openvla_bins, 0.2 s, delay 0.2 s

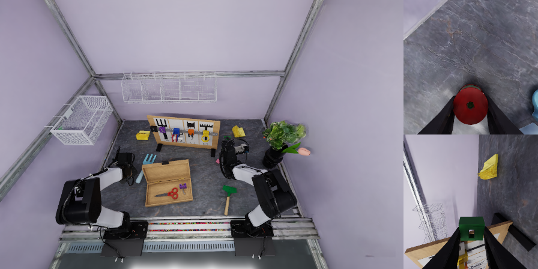R 149 36 916, 10 -55 83, 0 83 55, 38. L -443 241 930, -35 28 89, 70 -55 45, 47. Camera 886, -1 -63 -77

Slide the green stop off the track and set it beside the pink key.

130 138 132 100 126 128 95 128 128 128 128 128 128 111
